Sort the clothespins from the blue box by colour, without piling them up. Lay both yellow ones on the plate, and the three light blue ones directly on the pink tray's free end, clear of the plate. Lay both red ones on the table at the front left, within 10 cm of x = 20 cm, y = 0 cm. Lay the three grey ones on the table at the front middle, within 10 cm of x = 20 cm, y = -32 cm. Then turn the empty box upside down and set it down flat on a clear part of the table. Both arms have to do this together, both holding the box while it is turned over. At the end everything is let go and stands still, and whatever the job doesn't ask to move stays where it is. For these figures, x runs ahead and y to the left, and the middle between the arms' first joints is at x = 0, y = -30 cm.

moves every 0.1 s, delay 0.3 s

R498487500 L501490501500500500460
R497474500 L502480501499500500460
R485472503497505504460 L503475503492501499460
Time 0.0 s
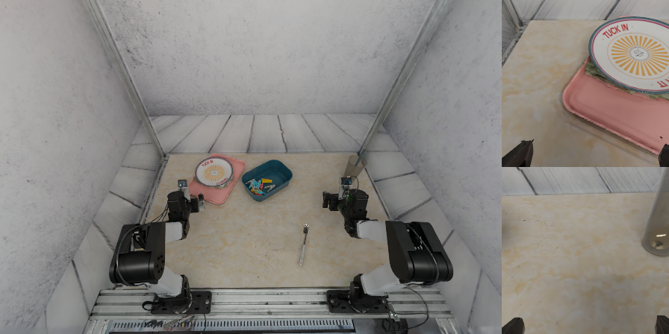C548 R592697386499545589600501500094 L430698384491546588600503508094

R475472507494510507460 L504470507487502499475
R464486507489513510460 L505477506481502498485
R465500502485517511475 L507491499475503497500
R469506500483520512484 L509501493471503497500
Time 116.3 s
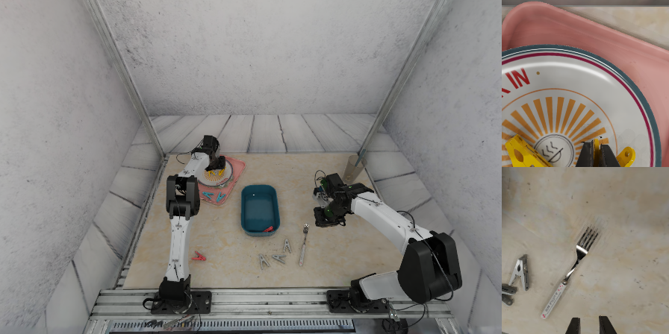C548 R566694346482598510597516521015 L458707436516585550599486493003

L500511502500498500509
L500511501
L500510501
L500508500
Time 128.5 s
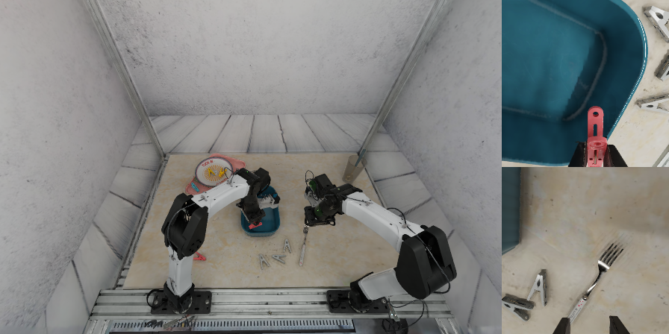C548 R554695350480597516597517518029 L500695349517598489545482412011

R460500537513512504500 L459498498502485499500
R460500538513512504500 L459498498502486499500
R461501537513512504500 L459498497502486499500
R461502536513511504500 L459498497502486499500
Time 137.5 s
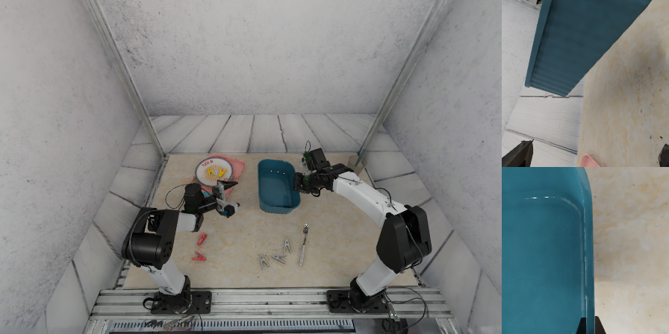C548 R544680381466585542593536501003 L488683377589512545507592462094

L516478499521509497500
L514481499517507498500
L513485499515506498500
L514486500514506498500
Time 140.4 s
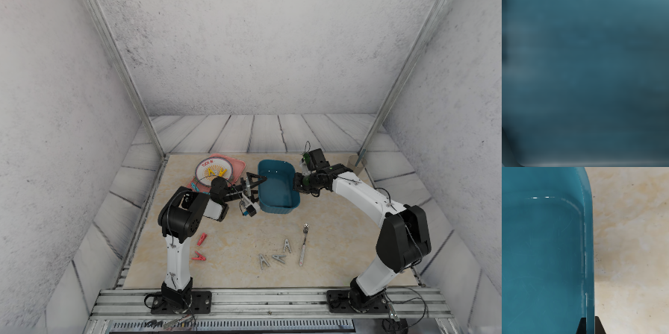C548 R544680381467585542593536501003 L514675380597493523507600503094

L498503503499499501461
L498502502499499501461
L499499501500500500479
L499497500501500500482
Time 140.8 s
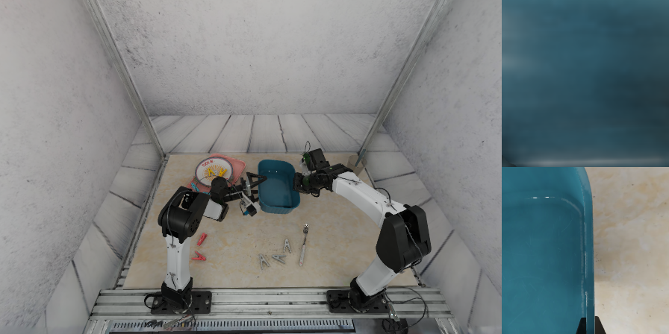C548 R544680381466584542593537501003 L514676381597494524506600501077

L499497500501500500482
L499497500501500500482
R501501499499499500528 L499497500
R501501499499499500528 L499497500
R501501499499500500520 L500496500
L500494499
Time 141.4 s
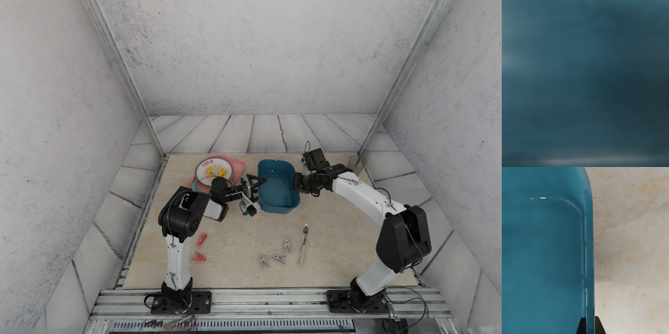C548 R544680381466584542593537501010 L514677381597495525505600500074

L500493499
R502501500 L500493499
R506490494 L500493499
R511478488 L500494499
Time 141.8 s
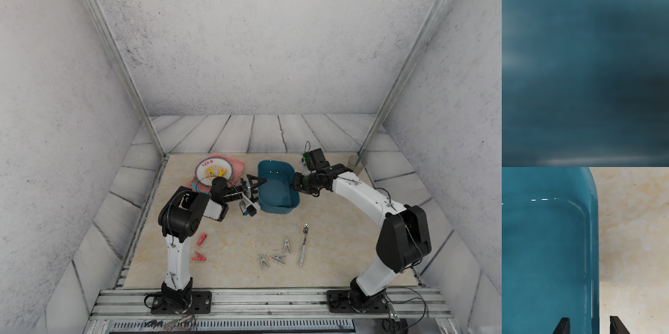C548 R544680381466584542593537501030 L514677381597496525504600499074

R515466483 L500494499
R519456482 L500494499
R519462486508497499540 L500495499
R517475489512493496540 L500496500
R516488493517490494540 L500497500
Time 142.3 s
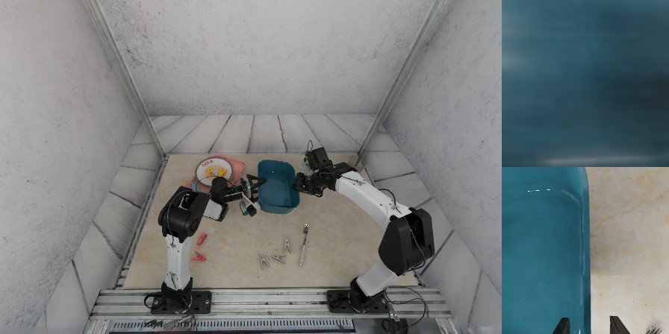C548 R547673377466585541593537501030 L514677381597496525505600500074

R516496497520489492525
R517495503524489492516
R516489508527488492500
R515485511529488492500
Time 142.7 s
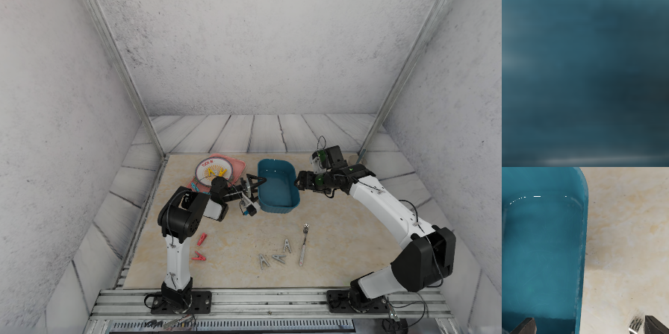C548 R552668373465580548594533512090 L514676381597495525505600501074

R514484512530488492500
R511484512530487493500 L497494500499500499490
R508483511530486493500 L494488500499500498490
R505480511530486493500 L492483501499500497490
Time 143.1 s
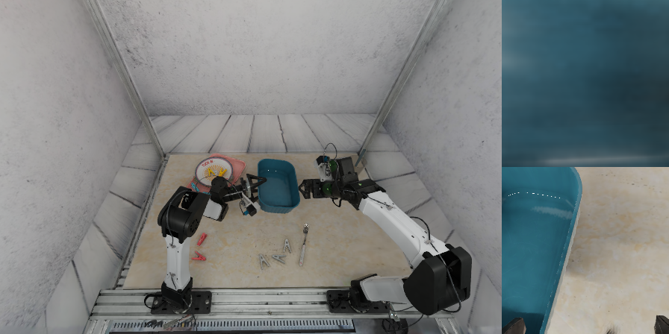C548 R558668373465571561593521529093 L514676381597495525505600501074

R502478511531486493500 L491482500498501497490
R499477510531486494500 L492483500497501497490
R498477510531486494500 L492484500497501497490
R495475509531485494500 L492483500497501496490
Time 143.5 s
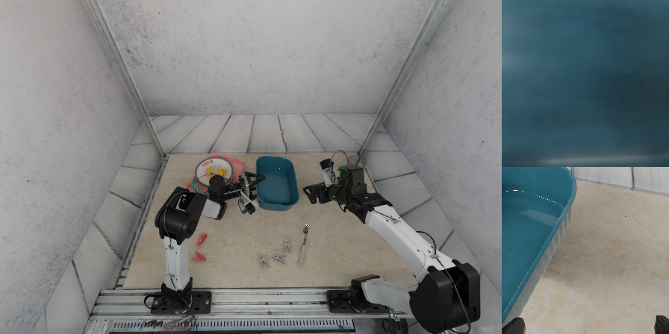C548 R562668374461558572590506544093 L512671382596492525507600503074

R493473509531485493500 L492483500497501496490
R490472508532485493500 L492483500496501496490
R488471507532486494500 L492482500496501497490
R486472506531486494500 L492482500497501497490
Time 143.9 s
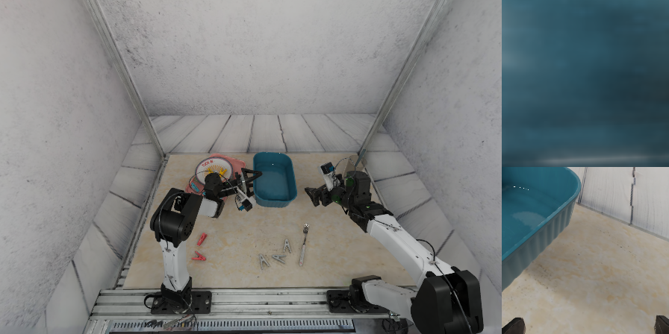C548 R562666376454543578583489555093 L509665382596489525510599503074

R486472506531487494500 L492482501497501497490
R486474507530487493500 L492484501496501497490
R486477506530487493500 L492485502495501496490
R486477505530487493500 L492485501495501496490
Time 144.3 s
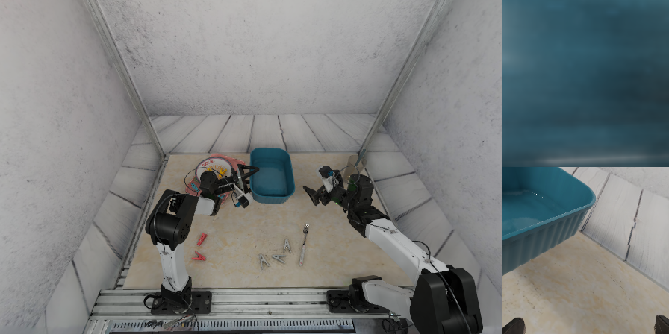C548 R558660378445525580574469560093 L506659382596486525514599504073

R486478503530487494500 L492484502496501496490
R486478502530487494500 L492483501496500497490
R486478501530487494500 L492482502496500497490
R486479500530487493500 L492482502496500496490
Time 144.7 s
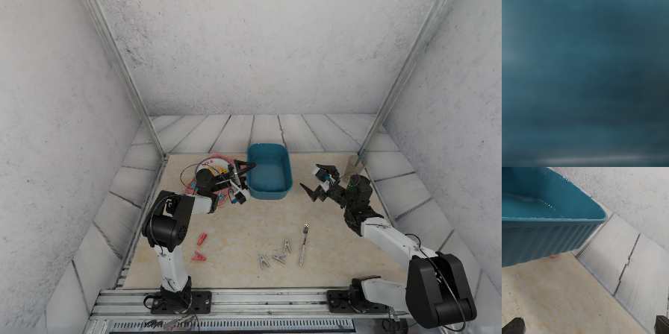C548 R554656381435507575562447558093 L503653382595483524517598502073

R485480498530487493500 L492483503495500496490
R485479498530487493500 L492486503494500496490
R485478498530488494500 L492485503494500497490
R485476498531488494500 L494489503495501497490
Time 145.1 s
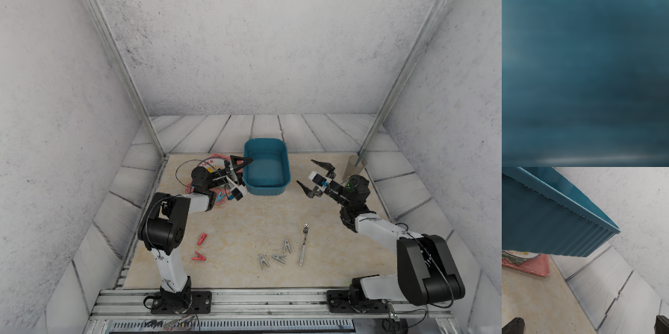C548 R549654382425495566550430551093 L501646382595479524521598503073

R485477498531488494500 L497494503496500498490
R484479497531488494500 L499501503495500499490
R484482496530488493500 L500505504495500499490
R485485495528488494500 L500505504495500499490
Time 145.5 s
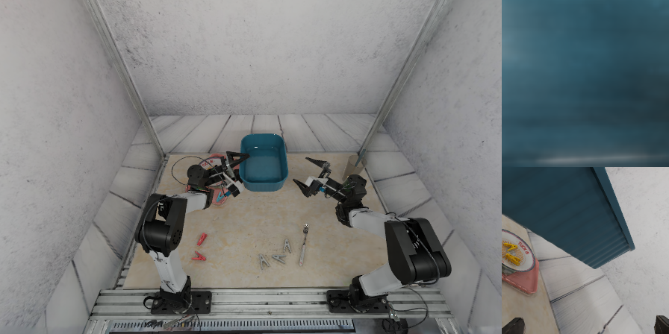C548 R545650382418486555540417539093 L499642382595477523523597503073

R487488495524489494500 L500505504495500499490
R488491495520491495500 L500505505495499500490
R488494495518492496500 L500505505496499500490
R488496496516493496500 L500505504497499500490
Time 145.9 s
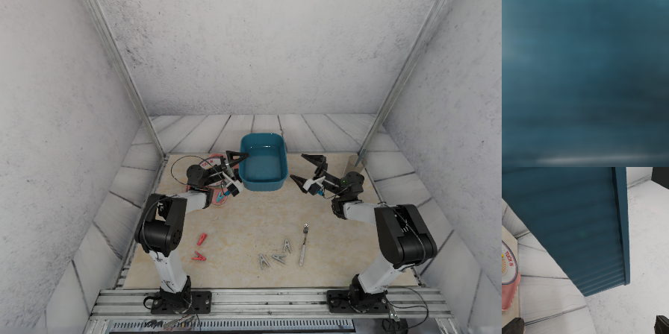C548 R541646383411478540531407520093 L499642382595477523523597501073

R488498498515493496500 L500504504
R490499498512494497500 L500504504
R493500499508496498500 L500503504
R495501500504498499500 L500503503
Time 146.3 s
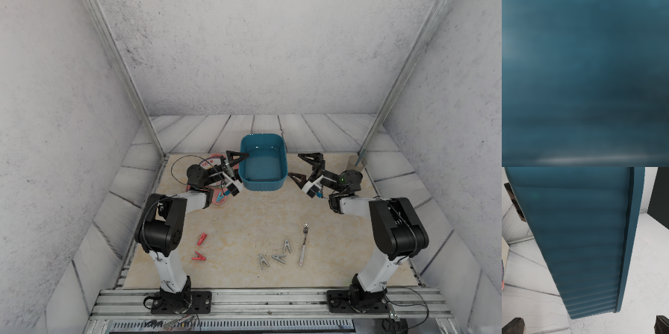C548 R538644382407477529526404506093 L499642382595477523523597500073

R497502501 L500503503
R497501503 L500502502
R497501503 L500503502
R497501504 L500502501
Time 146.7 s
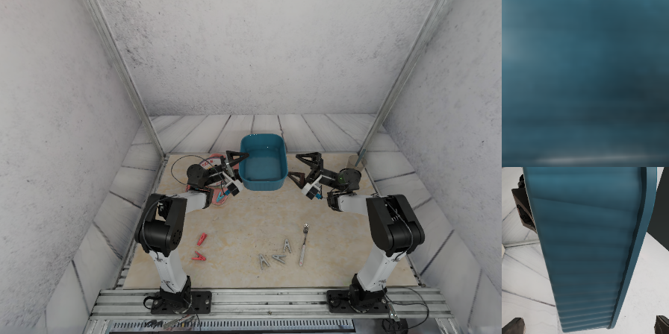C548 R537643381406477524524403499093 L499642382594478524523597499073

R498502503
R499502503
R500501503
R501500502
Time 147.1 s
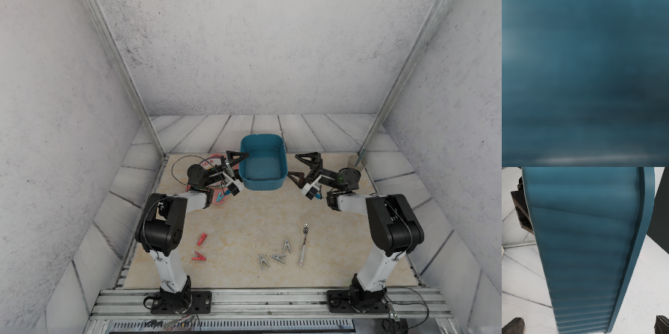C548 R536644381405477523524403499093 L499643383594478525523597498073

hold
hold
hold
R491496505 L506500500
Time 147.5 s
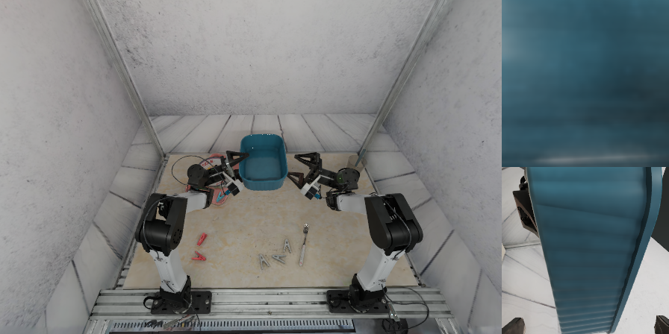C548 R536644381405477523524403499093 L499643383594478525523597498073

R480493509498500500500 L512500500
R472491512 L512500500
R470494515496501499500 L510500500
R482501513495502498500 L506500500
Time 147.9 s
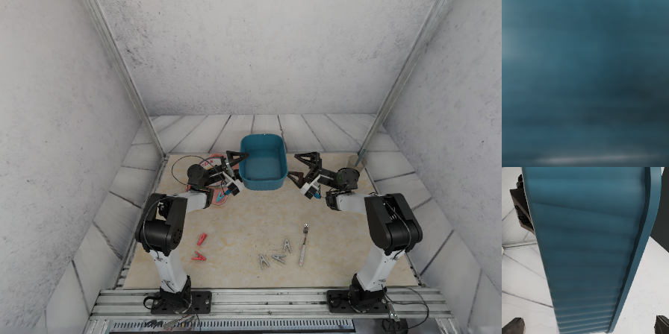C548 R534642382406476523524403499093 L499643383594478525523597499073

R492506511495503498500 L504500500
R499507507497502498500 L504501499
R501505504 L504500499
R501503503 L503500499
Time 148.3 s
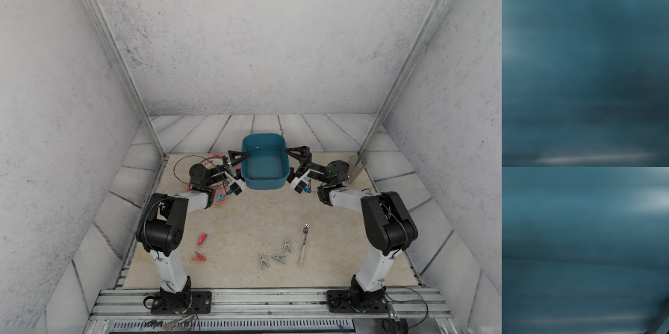C548 R526640384405476523524403501093 L500643383594478525524597499073

R501503502 L502500499
R501502502499501499462
R500502501500500499462
R500501500500500500479
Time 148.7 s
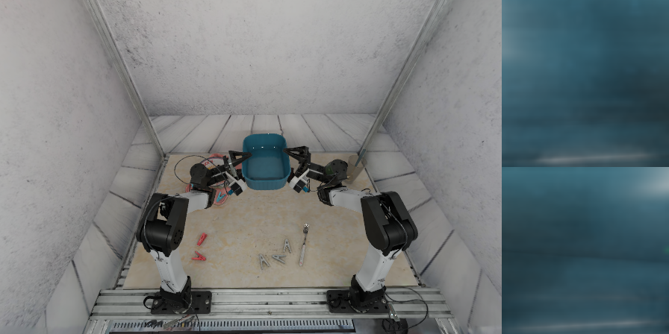C548 R526641385405477524524403502093 L501643383594478525523597499073

R500500500500500500480
R500500500500500500480
R500500500500500500480
R500502500496500500490 L500502499496500500490
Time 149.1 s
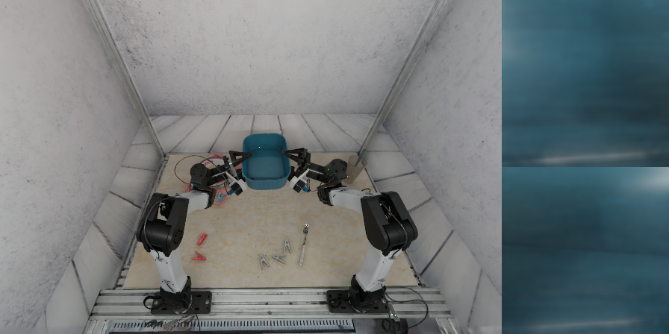C548 R526641386405478524523403503075 L501643384594478526523597498072

R500504500492500500490 L500504500492500500490
R500509500485500500490 L500508500484500500490
R500511500478500500490 L500510499478501500490
R500513498474500500490 L500512496474501500490
R499512495472499500490 L499510493472501500490
R499511492471499501490 L498509491472501499490
R498512492471499501490 L497510491471501499490
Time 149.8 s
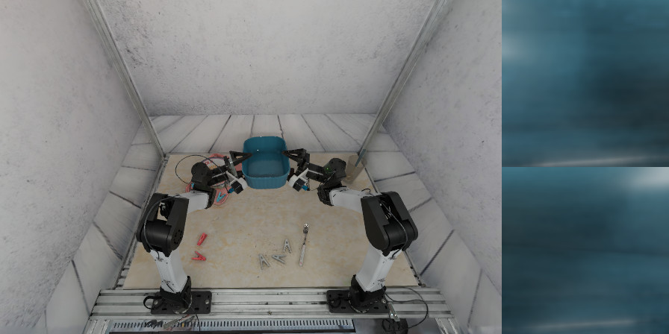C548 R526645387405483528522404517075 L501647385594483529523596483072

R498513491470500501490 L497511491471501499490
R497513491470499501490 L497511491470501499490
R497512490470500501490 L497510490471501499490
R497512490470499501490 L496510490471500499490
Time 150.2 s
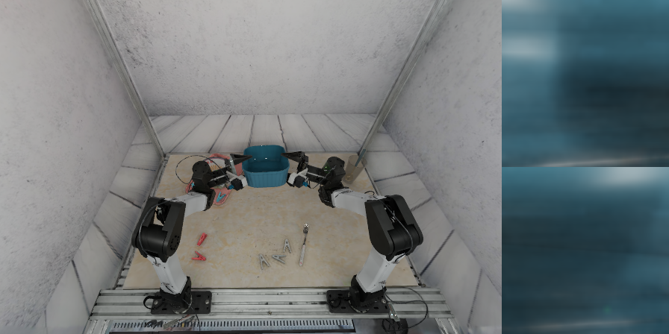C548 R526649387405491531522412541075 L501651385594491533523588459072

R496512489470500501490 L496511489470500499490
R496512488470500501490 L495511489470500499490
R495511487470500501490 L495510489471500499490
R495511487471500501490 L494510489471500499490
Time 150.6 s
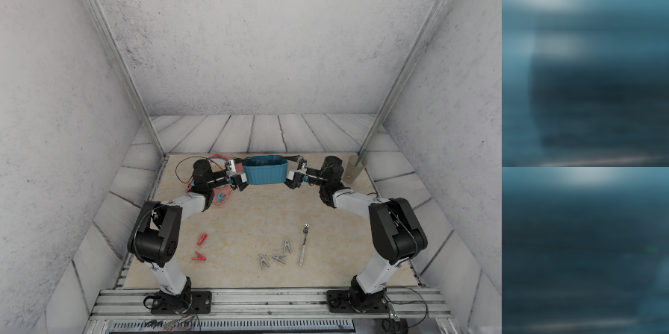C548 R525654386405500533522426564075 L501654383594499534523574437072

R494510487471500501490 L494510489471500499490
R494508487471500501490 L494508489472500499490
R493505487472500502490 L494505488472500499490
R493501487473500502490 L494502489473500499490
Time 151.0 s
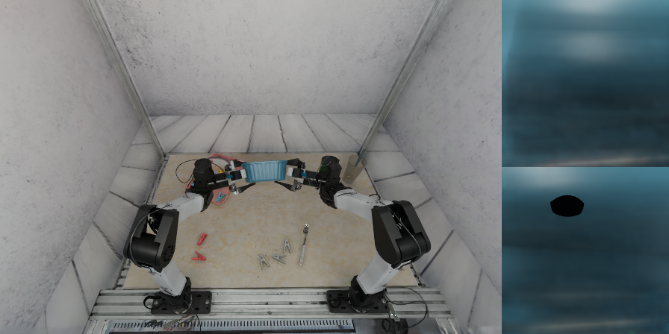C548 R525661383406511531521450584075 L500660381594510532523550417072

R493498488474501502490 L494500490473500498490
R493497488474501502490 L494499490474500498490
R493497488474501502490 L494500489473500498490
R493497488474501502490 L494500489473500498490
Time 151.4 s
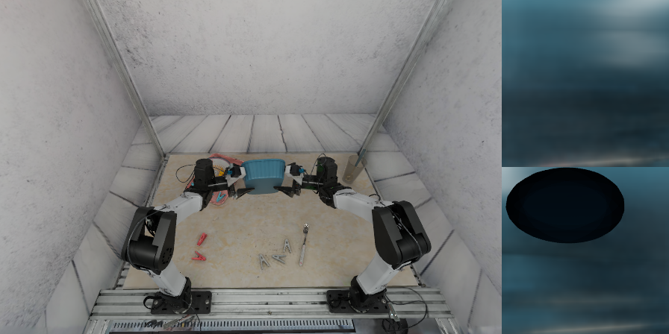C548 R524665381406519527521472594075 L499664379594518529523529407072

R493498488473501502490 L494501490473499498490
R493499488473501502490 L494502490472499498490
R493502488472501502490 L494505490471499498490
R493504489472501502490 L494508491471499499490
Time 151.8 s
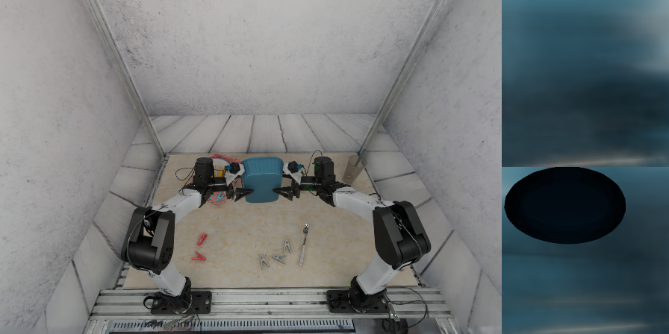C548 R523669378406527521522499598075 L498667376594525522523501403072

R493509490471501501490 L494513491470499499490
R493513491470501501490 L493518492469499499490
R492516490469501501490 L493522491468499499490
R493517490470501500490 L493523491468499499490
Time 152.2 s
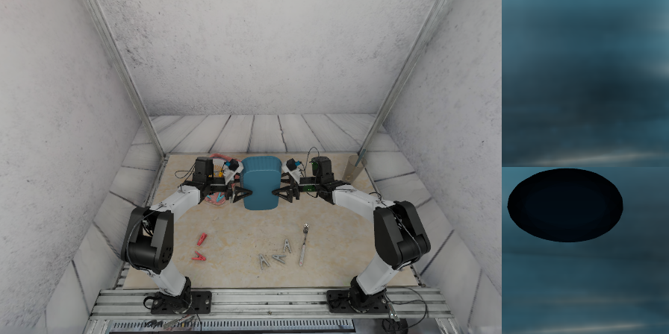C548 R522671375406531514522523595075 L497669374594529515522478405072

R493516490470501500490 L494522491469499499490
R493515491470501500490 L494521491469499500490
R493516491470501500490 L494522491469499500490
R493516491470501500490 L494523490469498500490
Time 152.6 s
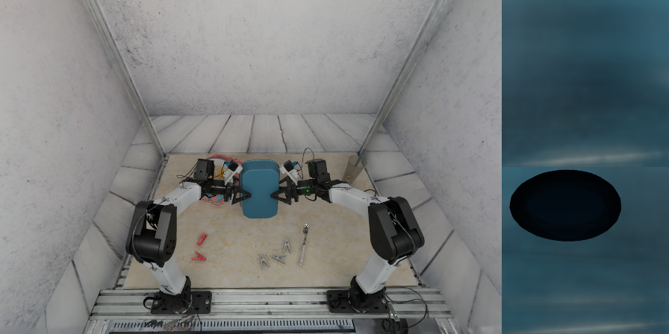C548 R521677372406534506523548585075 L496675372595532507522452415072

R493518490470501500490 L494525490468498500490
R493518490470502500490 L494525489468498501490
R494519492470502500490 L494526491468499501490
R494520492470501500490 L494527490468499501490
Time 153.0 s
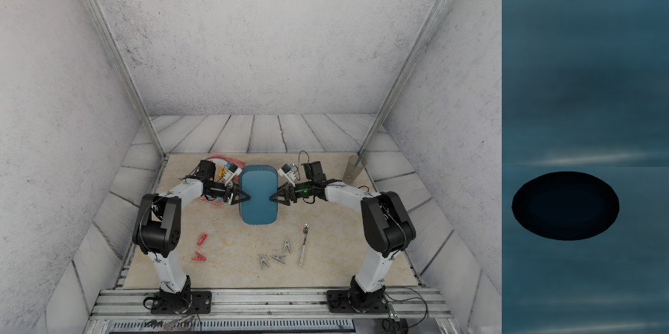C548 R520684370406535497523569569075 L495682370595532498522432430072

R494521492470501499490 L494529490468499501490
R494523492470501499490 L495530489468499501490
R495523492469501499490 L495530489468499501490
R495524493469501499490 L495530489467499502490
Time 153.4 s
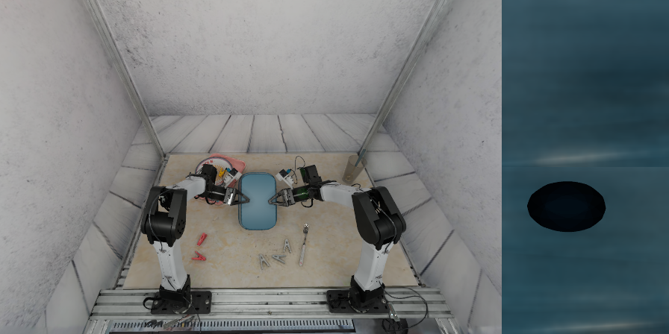C548 R519692368406533488524585548075 L495690369595530490521415451072

R495522493470500499490 L496528489469499502490
R496519493472500499490 L496525489471499502490
R497515493476500499490 L496521490475499502490
R497512493479500499490 L496517490478499502490
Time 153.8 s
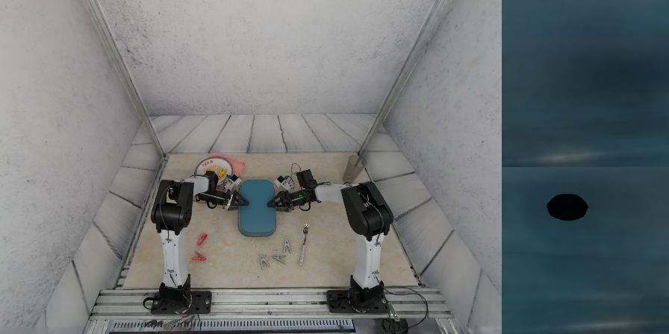C548 R519700367406529481524594525075 L494699369595526483521406474072

R498509494481500499490 L497515491480500502490
R498506495484500499490 L497512491483500502490
R498505495488500499490 L497511491486500502490
R498505494490500499490 L497511490489500502490
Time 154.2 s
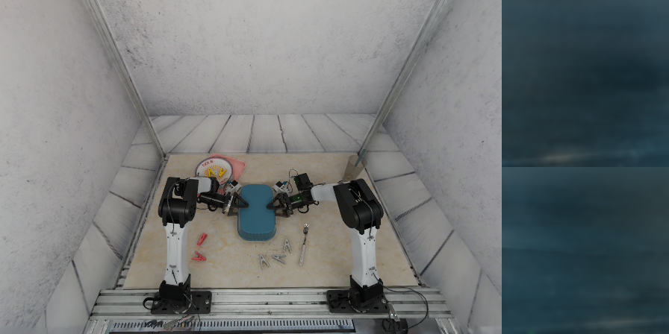C548 R518704367406526477524596512075 L494703369595523480521403487072

R497504495492500499490 L497509490490500502490
R497505495493500499490 L497511491491500502490
R498506495493500499490 L497511491491500502490
R498505495493500499490 L497510491492500502490
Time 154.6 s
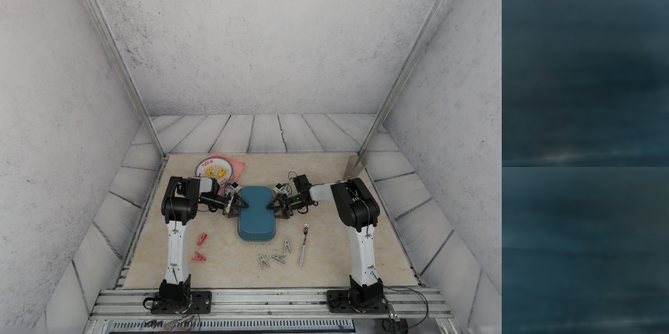C548 R518706367406526476524597507075 L494705369595522479521402492072

R498504495494500499490 L497508492493500502490
R498502496494500499490 L497506492493500502490
R498502495494500499490 L497506492493500502490
R498501495494500499490 L497506492493500502490
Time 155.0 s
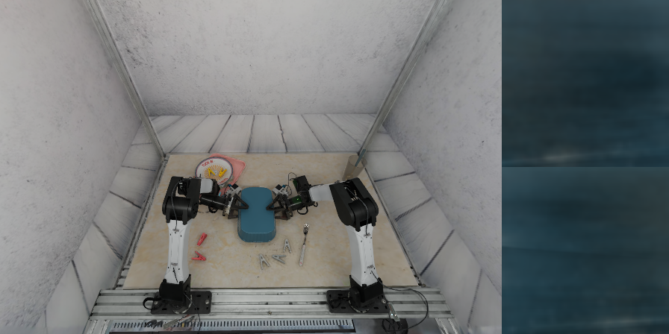C548 R518708366406525476525597506075 L494707368595521479521402494072

R498502495494500499490 L497506492493500502490
R498501496494500499490 L497506492493500502490
R498501496495500499490 L497505493494500502490
R499501497497500499490 L498504494496500502490
R499500498 L498504495497500502490
L499504496
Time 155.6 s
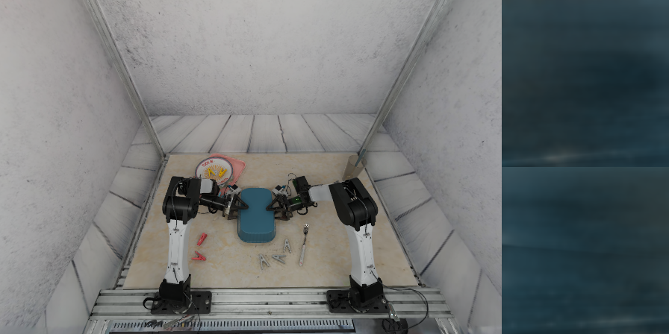C548 R518708366406525475525597502075 L493707368595521479521402498072

L500503497
L500503498
L500503498
L500502498
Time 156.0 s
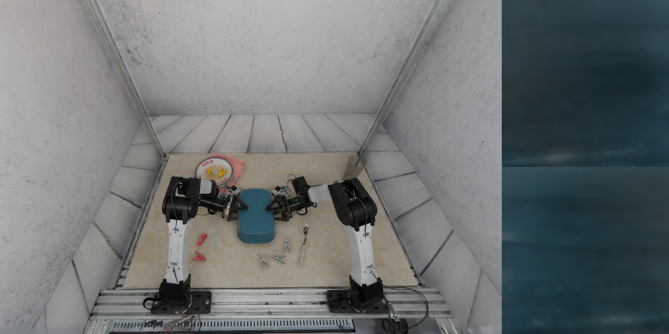C548 R518708365407525474525597501075 L493707367596520479520402500072

L500502499
L500502499
hold
hold
L500502499
